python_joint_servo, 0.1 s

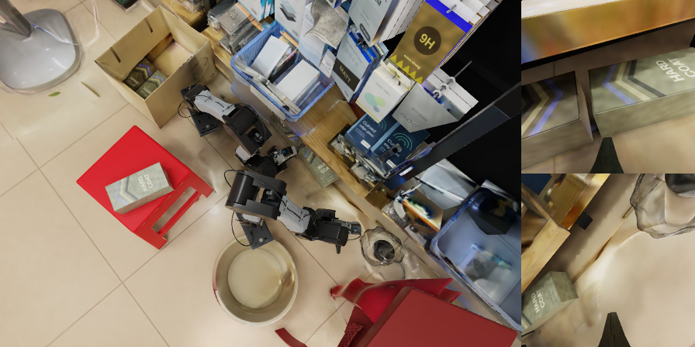R joints -42 85 24 2 -26 -3, 261 -367 164, 64 1 -77, -40 -85 -35, 0. L joints -70 150 46 62 -60 -32, 263 -63 54, 94 -5 -33, -8 -99 -9, 0. Camera -43 -405 1304, 12 25 -96, 90 -43 0
right.servo_j([-0.737, 1.483, 0.425, 0.030, -0.454, -0.048])
right.gripper.move(0.000)
left.servo_j([-1.217, 2.612, 0.799, 1.085, -1.050, -0.555])
left.gripper.move(0.000)

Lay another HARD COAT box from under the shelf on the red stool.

right.servo_j([-0.752, 1.449, 0.415, 0.018, -0.407, -0.098])
left.servo_j([-1.225, 2.685, 0.860, 1.059, -1.174, -0.595])
